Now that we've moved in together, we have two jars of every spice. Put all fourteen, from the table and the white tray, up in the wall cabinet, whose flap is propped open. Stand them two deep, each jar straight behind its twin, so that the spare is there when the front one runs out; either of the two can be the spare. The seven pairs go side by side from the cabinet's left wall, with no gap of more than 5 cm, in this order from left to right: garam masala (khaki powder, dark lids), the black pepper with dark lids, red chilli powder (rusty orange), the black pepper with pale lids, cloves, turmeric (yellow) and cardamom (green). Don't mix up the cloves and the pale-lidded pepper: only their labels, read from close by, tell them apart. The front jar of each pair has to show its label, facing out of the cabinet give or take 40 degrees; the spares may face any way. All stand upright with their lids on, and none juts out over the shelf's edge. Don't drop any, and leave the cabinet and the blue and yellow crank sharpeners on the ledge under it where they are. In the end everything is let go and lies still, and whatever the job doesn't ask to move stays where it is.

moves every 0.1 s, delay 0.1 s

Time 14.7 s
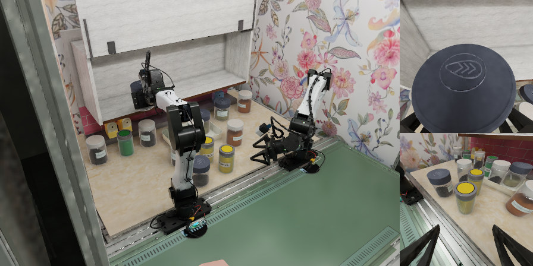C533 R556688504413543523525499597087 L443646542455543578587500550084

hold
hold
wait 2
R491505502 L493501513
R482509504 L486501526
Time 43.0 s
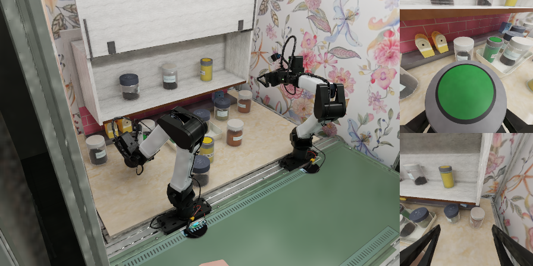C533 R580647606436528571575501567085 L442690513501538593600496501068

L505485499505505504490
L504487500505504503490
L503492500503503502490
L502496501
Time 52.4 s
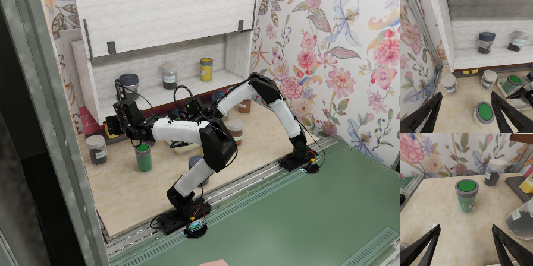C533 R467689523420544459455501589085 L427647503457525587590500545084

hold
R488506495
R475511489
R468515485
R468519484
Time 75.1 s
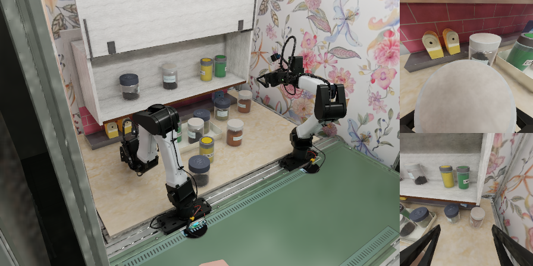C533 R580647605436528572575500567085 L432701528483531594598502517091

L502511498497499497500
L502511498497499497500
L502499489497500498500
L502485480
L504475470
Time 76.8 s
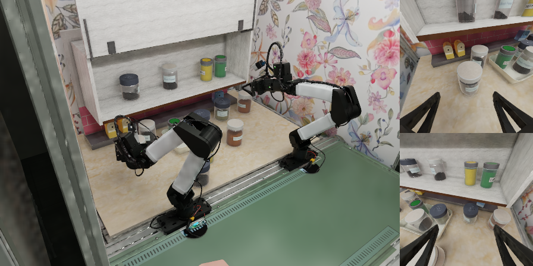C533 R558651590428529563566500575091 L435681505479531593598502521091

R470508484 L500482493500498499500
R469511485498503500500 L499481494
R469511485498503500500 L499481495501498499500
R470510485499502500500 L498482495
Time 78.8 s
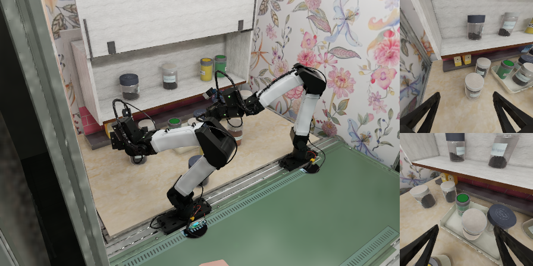C533 R503670551419537546549499587091 L432663501470529591595501531091

R461505475499498502500 L494478500501494500500
R462506475499498502500 L495479501502495500500
R462507475500498502500 L496480500502495500500
R463509474500498502500 L496479500502495500500
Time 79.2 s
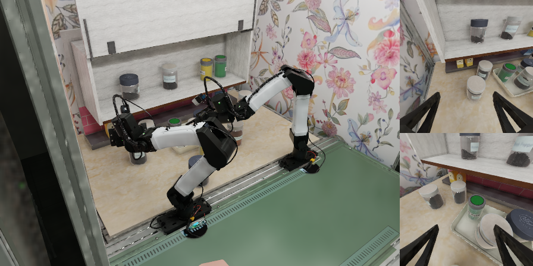C533 R491674543417537542545499589091 L431660501467528590594500534091

R463510474500498502500 L496478500502495501500
R464512473499498502500 L496477501502495501500
R464512473499498502500 L496478500502495501500
R465513473499498502500 L496479500501495501500
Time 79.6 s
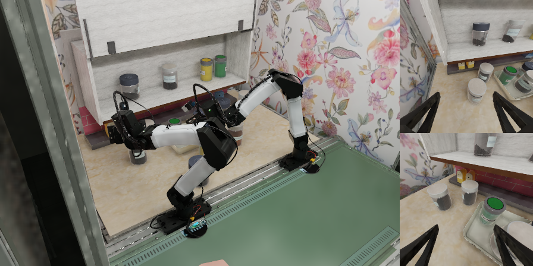C533 R481678534416537538541499591091 L430657502465527590593500536091

R465515472500498502500 L495479500501495501500
R466517472500498501500 L496479500502495501500
R468518473 L496480500502495500500
R477513480500499501500 L497484500501495500500
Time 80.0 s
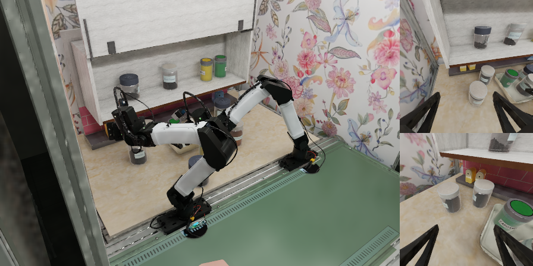C533 R470683526414537535538500593091 L429653502463526589592501539091

R482512483 L497483500501495500500
R485511486 L497484500501496501500
R483511485500500501500 L497484499502496501500
R485512485 L497485499502496501500
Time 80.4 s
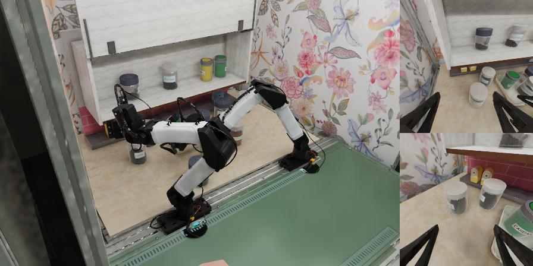C533 R465686521413536534536500593091 L429652503461526588591501541091

R488512487 L498485499502497500500
R489510489500500500500 L498485499502497501500
R490509489 L498484499502497501500
R491509489 L498486499501497501500
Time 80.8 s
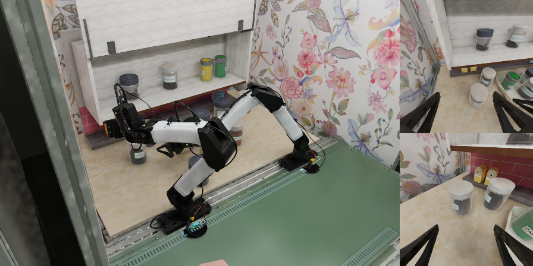C533 R461688519413536533535500594091 L428651503460526588591500541091

R491511489500500500500 L498485499501497501500
R492512489 L498485500501497501500
R494511491 L498487499
R496508493 L499489499
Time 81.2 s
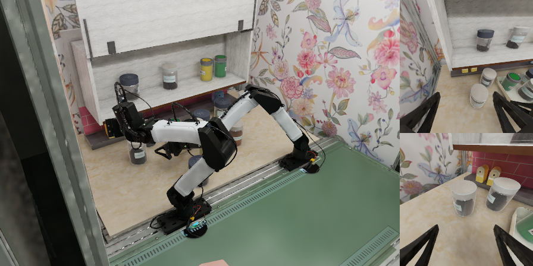C533 R460689517412535532534500594091 L428650503459526588591501542091

R497506494 L499489499
R497505494 L499489499
R497505494 L499490499
R497505494 L500493499
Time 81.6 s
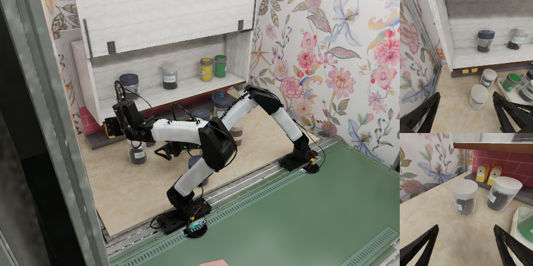C533 R459690517412536532534500594091 L428649503458526587590501543091

R498505495 L501497499
R499505497
R499503500
hold
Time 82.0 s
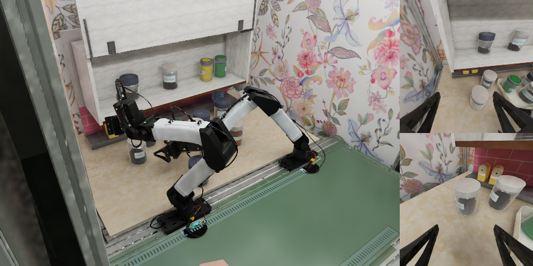C533 R459691515412536532535500594091 L428648503457525587590500544091

hold
hold
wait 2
R488505508500498499500
R475509515500496499500
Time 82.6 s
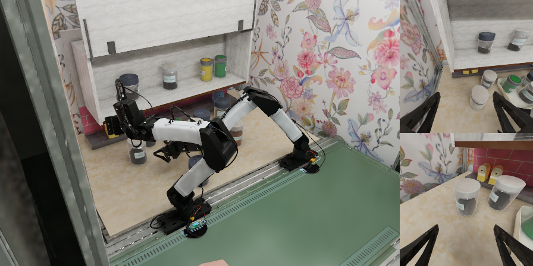C533 R458691515412535533535500594091 L428648503457525587590500544091

R470513517501494499500
R468519521501492497500
R467520520502491496500
R469516512502490497500
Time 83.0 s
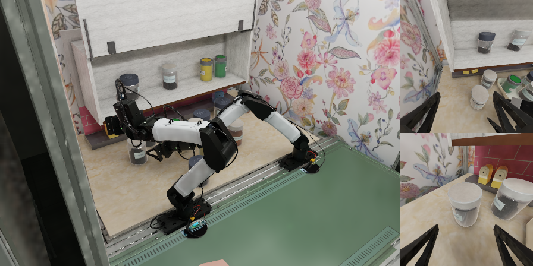C533 R448693520411534531533502594091 L428648503457525587590500544091

R470515508502491497500
R471516506501492496500
R470517506501494496500
R472520506501495495500
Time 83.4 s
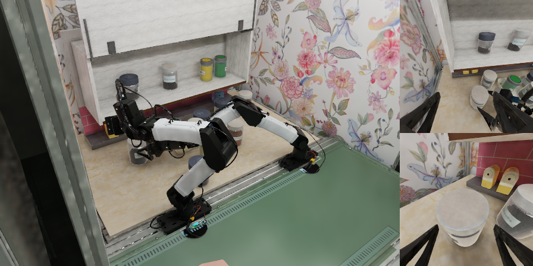C533 R437696524409532527529502596091 L428648503457525587590500544091

R480521507502496495500
R486520506502497494500
R494517505501497494500
R498511503501497495500
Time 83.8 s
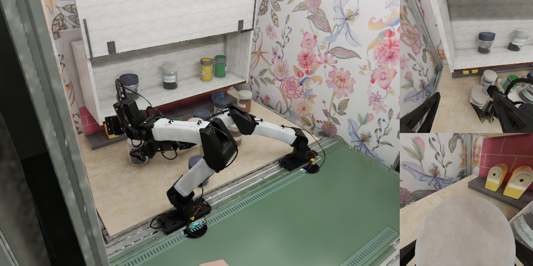C533 R430699525409532526528502596091 L428648503457525587590500544091

R501508502501497496500
R500506502501497497500
R500505502501497497469
R500505503501498497469
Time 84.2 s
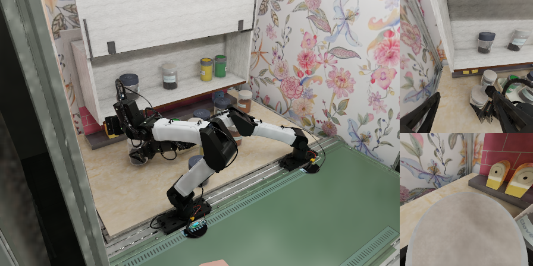C533 R429701525409534525527501596085 L428648503457525587590500544091

R500504503501498498482
R500504502501499498482
R501504501501499499482
R504495497
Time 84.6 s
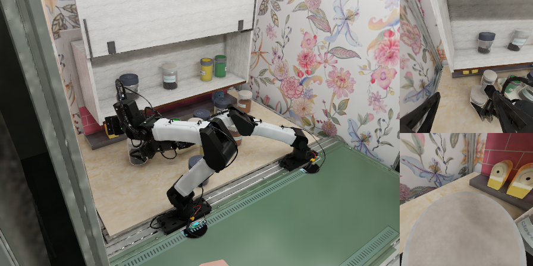C533 R429701526409535523525501597079 L428648503457525587590500544091

R507485492500500501490
R514474489
R521463487
R526453491499502501490
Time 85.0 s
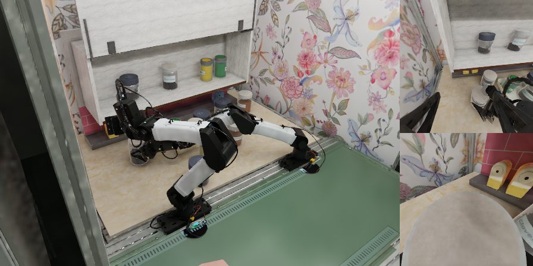C533 R431701526410536523525500597079 L428648503457525587590500544091

R527443494499504503490
R533430509499508506490
R524432510498508509490
R528424522498511511490
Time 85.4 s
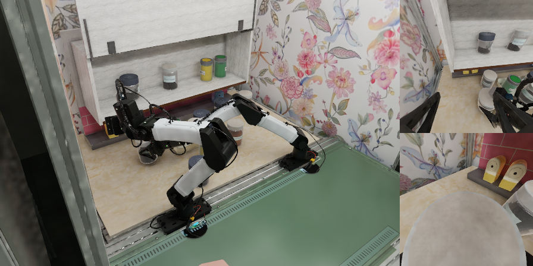C533 R441697526413543525526497597079 L428648503457525587590500544091

R529427524498512512490
R536435527499513509490
R533438527499513510490
R533439527499513510490
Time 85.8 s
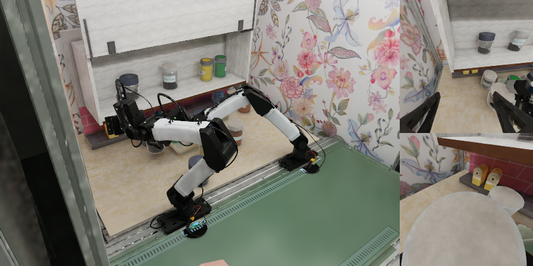C533 R450687531415543531533496594079 L428647503457525587590500544091

R534442527499513510490
R533445526499513509490
R534446528499514509490
R536446529499514509490
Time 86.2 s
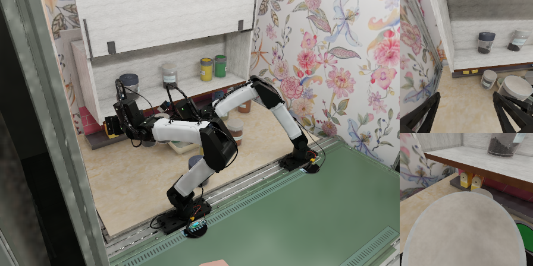C533 R459679539418542539541496591079 L428647503457525587590500544091

R536450528500514509490
R537451530500514509490
R537452531500515509490
R538454530500515508490
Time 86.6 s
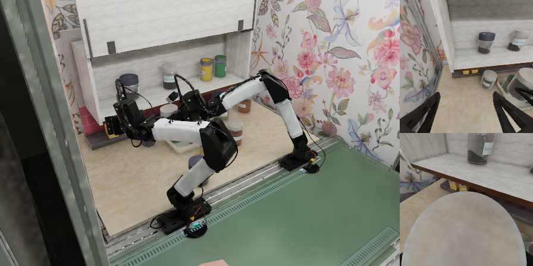C533 R467672547422541547550496586079 L428647503457525587590500544091

R539454531500515508490
R541455531500515508490
R541457531500515508490
R541458531500515508490
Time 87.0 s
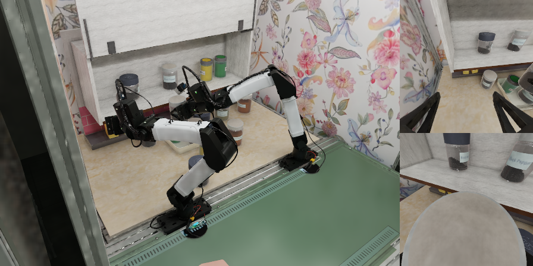C533 R477665556428541556559496580079 L428647503457525587590500544091

R542460531500515508490
R541461530500515508490
R542462530501515507490
R542462530501515507490
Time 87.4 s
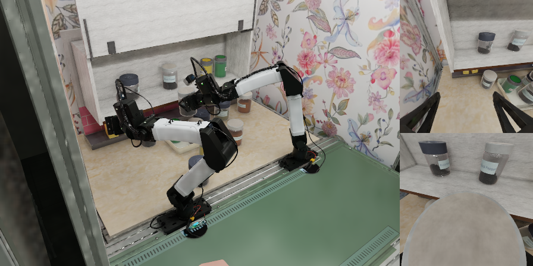C533 R486659566434540564568496573079 L428647503457525587590500544091

R543464529501515507490
R543465529501515507490
R541467527501515507490
R538469523501513507490
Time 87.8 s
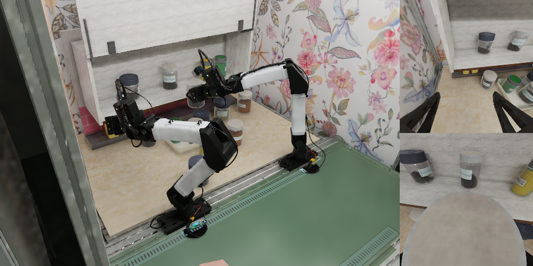C533 R495653576442540571576496564079 L428647503457525587590500544091

R533472519501512506490
R526475512502509506490
R523476509502508506490
R521474508502507507490
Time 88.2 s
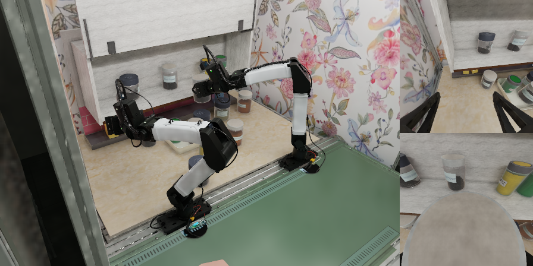C533 R502651582448540575581496558079 L428647503457525587590500544091

R522473509502508508490
R521472509502508508490
R520472508503507509490
R519472507503507508490
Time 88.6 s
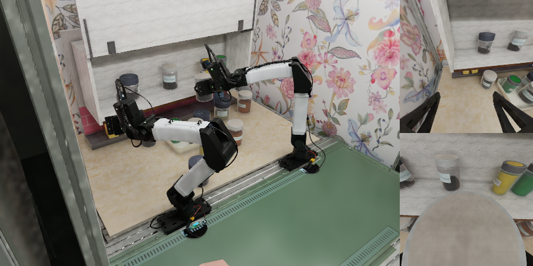C533 R504650584451541577583495556079 L428647503457525587590500544091

R519471507503507509490
R519472506503507508490
R517473504503506508490
R515474503503505508490
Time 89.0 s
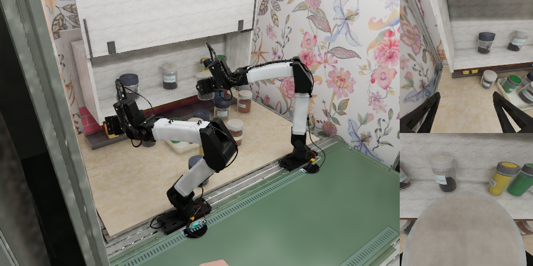C533 R506649586453541578584495554079 L428647503457525587590500544091

R513474502503505509490
R512475501503505509490
R512475501503505508490
R512475501503504508490
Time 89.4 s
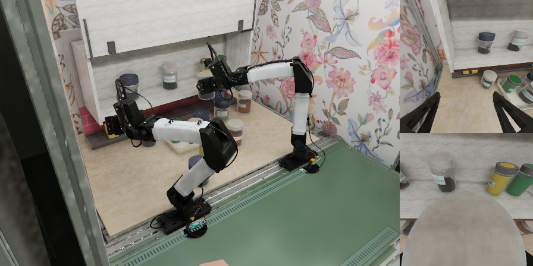C533 R507648587453541578585495553079 L428647503457525587590500544091

R510478500502504508490
R506485500501503506490
R502495500501502503490
R498503500
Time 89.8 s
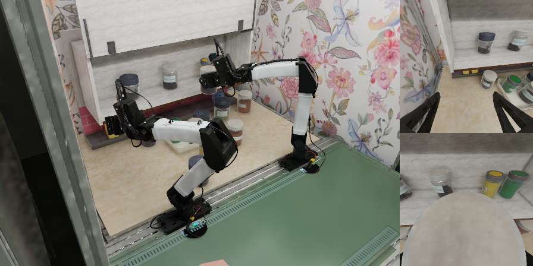C533 R510642587454536581587500550079 L428647503457525587590500544091

R497504500
R497503500
R497502500
R498503500
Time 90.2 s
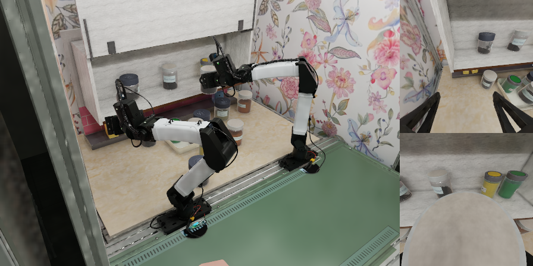C533 R511642587454535582587501549079 L428647503457525587590500544091

R498503500
R498503500
R498504500
R498503500
R498503500
R499502500
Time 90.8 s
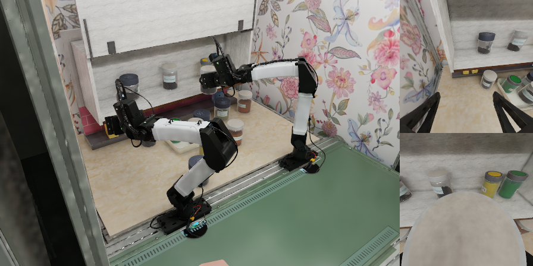C533 R510642587454535582587501549079 L428647503457525587590500544091

hold
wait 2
R492500512
R484501525500498499490
R475500535
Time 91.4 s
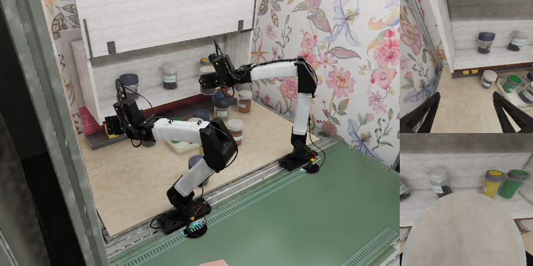C533 R509643589455536582587500549079 L428647503457525587590500544091

R473496539501497501490
R473491537501496503490
R474489533501496503490
R474490534501496503490
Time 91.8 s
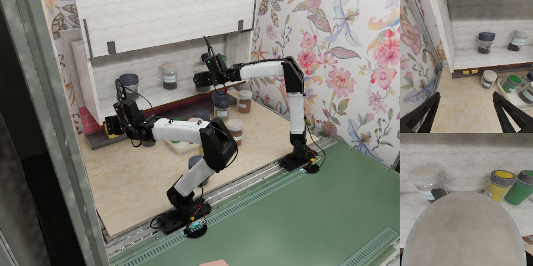C533 R502647602456538582588498548079 L428647503457525587590500544091

R474493535501496502490
R476496533500496500490
R476498533500496500490
R477500533500496500490
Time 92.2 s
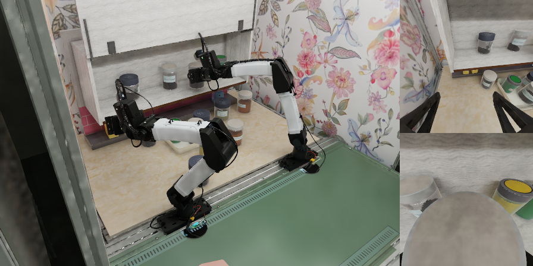C533 R495647614455537582588499548079 L428647503457525587590500544091

R478501532500496499490
R479505531500497499490
R480508530499497498490
R484508523499497498490
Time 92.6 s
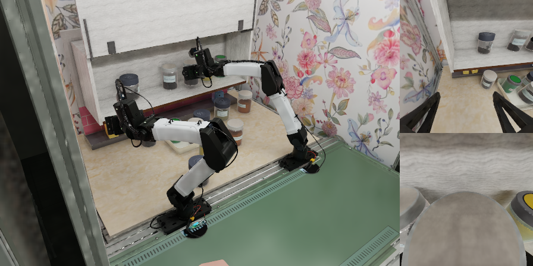C533 R488648626455535582588500548079 L428647503457525587590500544091

R487507517499496498490
R493509508499497498490
R495510502499497499490
R497511499499497499490
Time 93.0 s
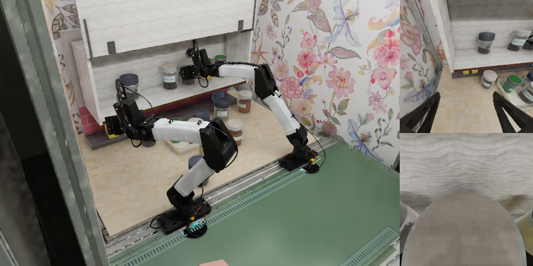C533 R484651632455536582587500549079 L428647503457525587590500544091

R497513499499497499490
R498513499499497498514
R499513498498497497514
R500512498498498496511
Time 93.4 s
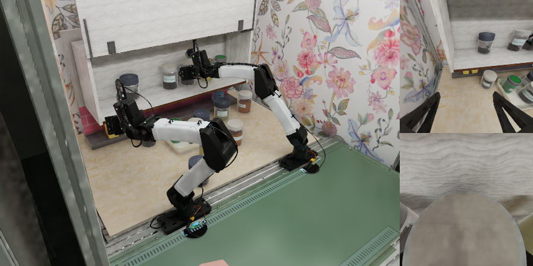C533 R484652632454534582587501549086 L428647503457525587590500544091

R500507498498498497500
R500506498498498497500
R500506498498498498500
R504497486499499499500
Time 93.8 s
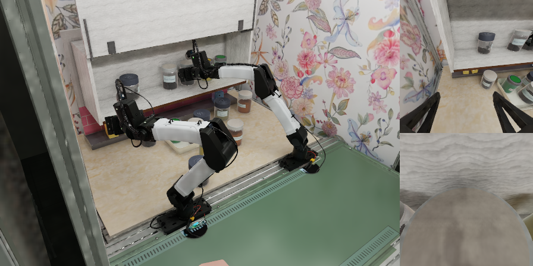C533 R483652632453535581587500550091 L428647503457525587590500544091

R508488475499500501500
R515482465
R519468459502501505500
R520463455503500507500
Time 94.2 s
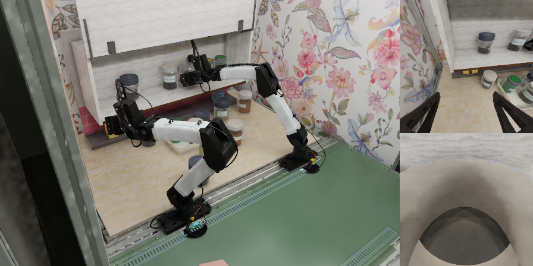C533 R487658626455541579586497551091 L428647503457525587590500544091

R521467457503501508500
R520478459503501507500
R519487460502500506500
R518490460501500505500
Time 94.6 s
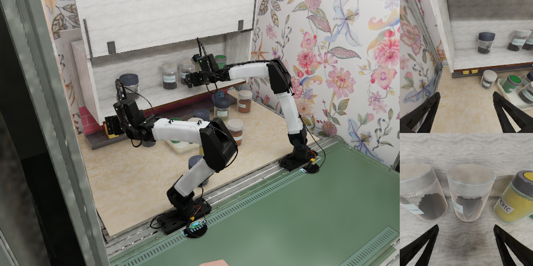C533 R494653612452539578585498553091 L428647503457525587590500544091

R518491461501499505495
R518489460501499506495
R517490462501499506500
R516493462501499506500
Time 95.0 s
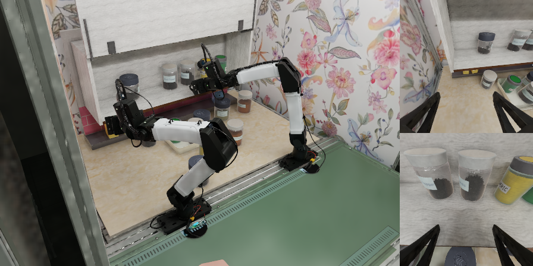C533 R499656599449541576582497557087 L428647503457525587590500544091

R516496462500498505500
R516498464500498504500
R516498463500498504500
R516499463500498504500
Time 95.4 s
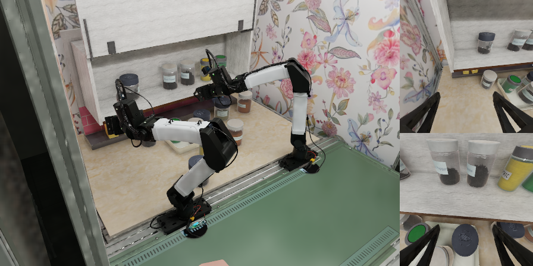C533 R504659587446543572579497561087 L428647503457525587590500544091

R516501463499498504500
R515502463499498504500
R515503463499498504500
R515503463499499504500
